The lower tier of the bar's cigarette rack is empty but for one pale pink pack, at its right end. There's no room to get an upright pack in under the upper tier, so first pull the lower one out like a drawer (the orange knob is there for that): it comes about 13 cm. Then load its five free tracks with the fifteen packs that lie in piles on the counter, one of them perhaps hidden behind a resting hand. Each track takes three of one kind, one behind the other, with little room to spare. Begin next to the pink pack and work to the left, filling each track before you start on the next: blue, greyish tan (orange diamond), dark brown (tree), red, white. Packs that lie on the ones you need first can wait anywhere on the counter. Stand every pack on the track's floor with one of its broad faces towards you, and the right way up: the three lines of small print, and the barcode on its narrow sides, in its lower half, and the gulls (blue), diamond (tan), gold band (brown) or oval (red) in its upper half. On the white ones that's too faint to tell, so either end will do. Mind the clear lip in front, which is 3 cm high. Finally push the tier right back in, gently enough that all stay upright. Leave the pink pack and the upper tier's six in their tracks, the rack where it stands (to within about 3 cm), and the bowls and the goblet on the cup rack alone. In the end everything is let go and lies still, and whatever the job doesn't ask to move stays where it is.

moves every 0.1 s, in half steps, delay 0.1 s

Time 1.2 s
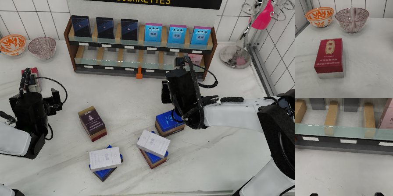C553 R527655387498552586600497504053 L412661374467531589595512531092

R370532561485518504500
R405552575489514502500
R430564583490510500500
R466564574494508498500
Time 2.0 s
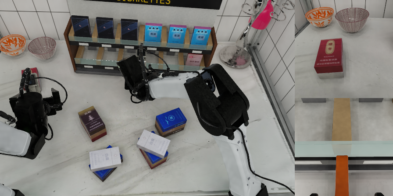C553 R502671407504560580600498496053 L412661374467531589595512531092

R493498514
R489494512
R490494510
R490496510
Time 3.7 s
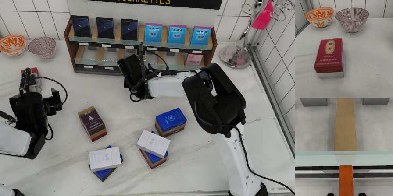C553 R500671410503560580600500497024 L412661374467531589595512531092

R509500501499502497492
R509500497
R507502493497502498490
R507504483494502498490
R508506474491504499490
R510508458487504498490
R508510442482504498490
R507510422478502497490
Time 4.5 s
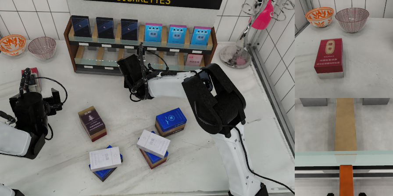C553 R500671409503560580600500496024 L412661374467531589595512531092

R506512410474502499490
R507512402473502501490
R505512401470500501490
R505510401470500501490
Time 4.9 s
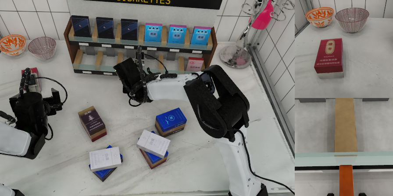C553 R500671401504565576600499496024 L412661374467531589595512531092

R503510400470500501490
R503510400470498501490
R503508400470496501490
R500508405470496501490
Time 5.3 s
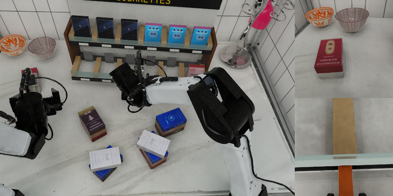C553 R499672392505570571600499494024 L412661374467531589595512531092

R499506410472494502490
R498504418474494502490
R496502424477492501490
R495500436479492502490
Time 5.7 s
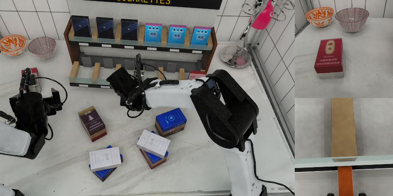C553 R499672385506574567600499493024 L412661374467531589595512531092

R497500444482490502490
R497500452483490503490
R497500454484490501490
R497500459484490501490
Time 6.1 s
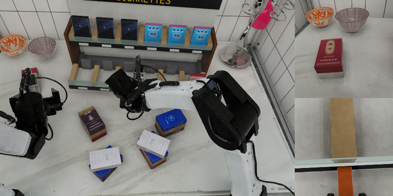C553 R499672382506575566600499493024 L412661374467531589595512531092

R497500459484490501490
R497500459484490501490
R498498464486492503490
R497498476490494500490
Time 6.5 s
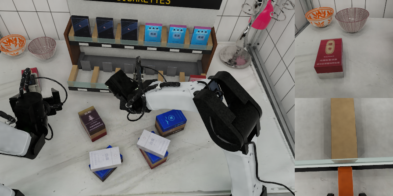C553 R499672380504577564600499494024 L412661374467531589595512530092

R498498489494496501490
hold
hold
hold
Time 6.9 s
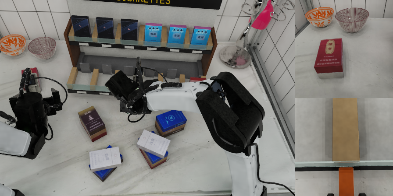C553 R499672377503579561600499496024 L412661374467531589595512530092

hold
R500496500500498500517
R500496500500498500517
R501498503502500501513
R499496516508504503500
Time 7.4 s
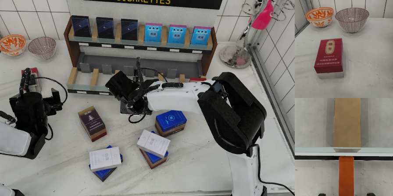C553 R499672375502582558600498499039 L412661374467531589595512530092

R500498517509506501500
R500498517509506501500
R501498516507504500500
R503500514506504499500
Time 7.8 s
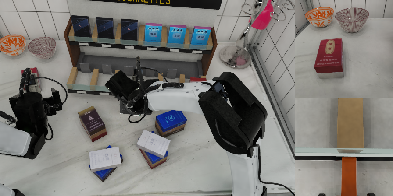C553 R498671376501581559600499499039 L412661374467531589595512530092

R508502506
R511502498499504494500
R511486491494496491500
R509470484490490490500
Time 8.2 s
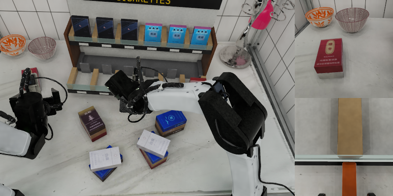C553 R498671376502580560600499498039 L412661374467531589595512530092

R500434483487472491500
R488398482485454497500
R483378479484434501500
R488380472481418504500
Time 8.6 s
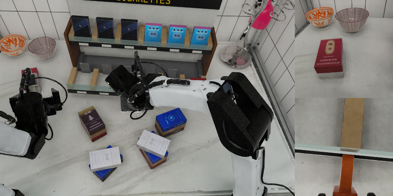C553 R499663375498582557599495511039 L412661374467531589595512530092

R504408462476410496500
R515434450472402491500
R530458438469400486500
R540468431468398483500
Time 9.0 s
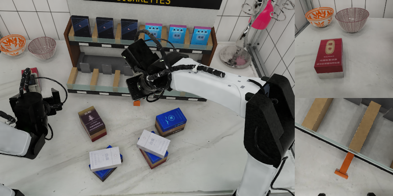C553 R501648374480587546588496546039 L412661374467531589595512530092

R548472426469400481500
R552472424469400481500
R550470428472402478500
R551468433474402477500
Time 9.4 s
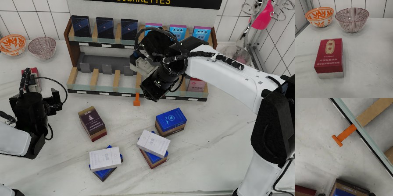C553 R510645370477594524561494579039 L412661374467531589595512530092

R547474442478404475500
R545488449476404471500
R541506455479406466500
R540514460482406466500
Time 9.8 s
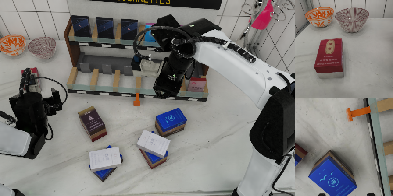C553 R516638367482598512521492597039 L412661374467531589595512530092

R538524466489410466500
R533526477497414469500
R526538477497428473500
R524554468493440475500
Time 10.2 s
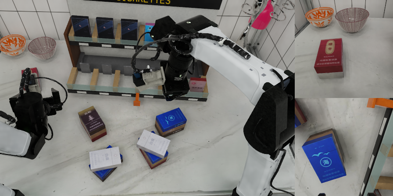C553 R520640366494599508480491598039 L412661374467531589595512530092

R519556462488458482500
R512544465488472489500
R505520475491484496500
R499504480493490500500
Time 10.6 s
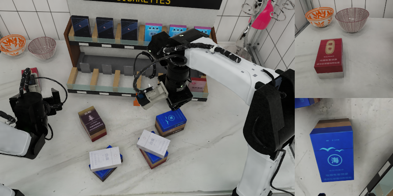C553 R523649362504600505461497592039 L412661374467531589595512530092

R496498481493492503500
R498496479493494503500
R499496477492494502500
R499496477492496502500
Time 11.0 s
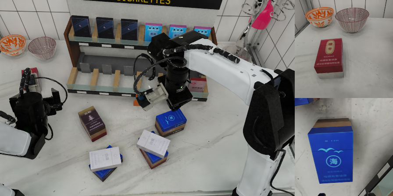C553 R523650363504600506459497591039 L412661374467531589595512530092

R499494477492496502500
R499496480492498502500
R501498484493500503500
R500500490
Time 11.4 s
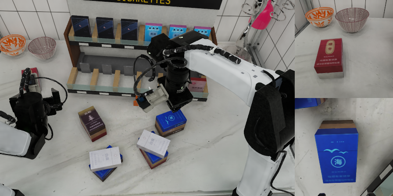C553 R523650361504600504457498590039 L412661374467531589595512530092

R499500494
hold
hold
hold
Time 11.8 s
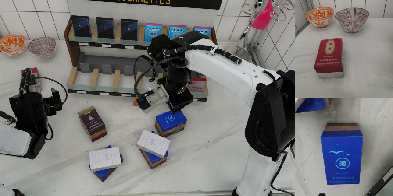C553 R523649360503600502457499590039 L412661374467531589595512530092

hold
R495504507503502499540
R490508510506502502540
R477526509508502503526
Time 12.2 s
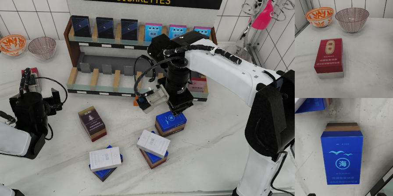C553 R523649360502600502457499590068 L412661374467531589595512530092

R464542507510502507506
R460564499508502506500
R460576494507500505500
R472574498504500501500
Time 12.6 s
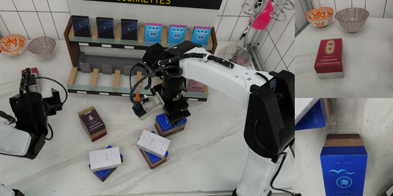C553 R520657357502600502456499590084 L412661374467531589595512530092

R481568499503500499500
R491554506
R497548505499502497500
R494534508
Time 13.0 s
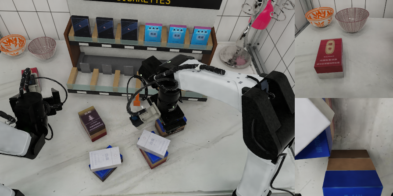C553 R518664355502600503455498589084 L412661374467531589595512530092

R493526510
R496522509
R497520508
R497520508
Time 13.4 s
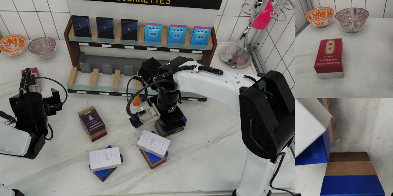C553 R518665355502600503455498589084 L412661374467531589595512530092

R498518506
R499510504
R499502504
hold
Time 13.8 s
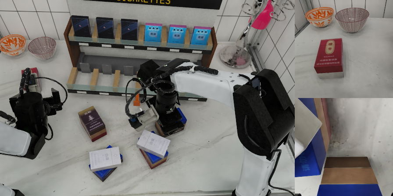C553 R518668356502600502456499590084 L412661374467531589595512530092

hold
hold
R502500501501500498460
R500500500500500500460
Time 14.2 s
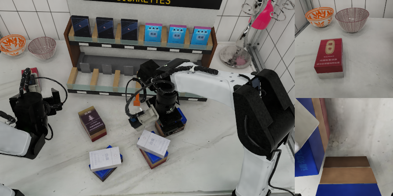C553 R518668356503600502456499590075 L412661374467531589595512530092

R500500500500500500476
R500500500500500500491
R500500500500500500492
R500500500500500500492
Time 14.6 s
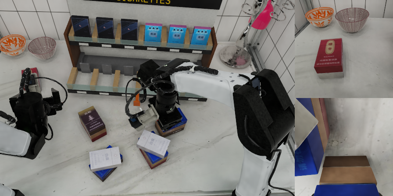C553 R518668356503600502456499590050 L412661374467531589595512530092

hold
R502496494497500498490
R505494489
R502478487492506502490
R499462484488514506490
R485438497485528521490
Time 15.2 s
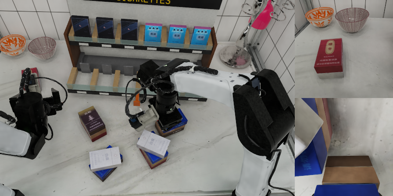C553 R518667355504600501457501590050 L412661374467531589595512530092

R472422510485540536490
R468414529488554550490
R467412541490564556490
R467408548496568563490
